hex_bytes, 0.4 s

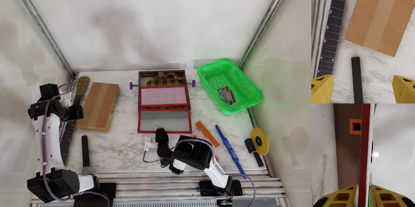R 11 921 401, -17 9 98, -5 -100 9, 12. L -393 736 393, -8 91 40, 98 0 19, 60. Camera 986, -1 85 52, 100 1 0

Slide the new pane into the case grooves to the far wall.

8157F78237E079E7FBE3E80080080080080080059E
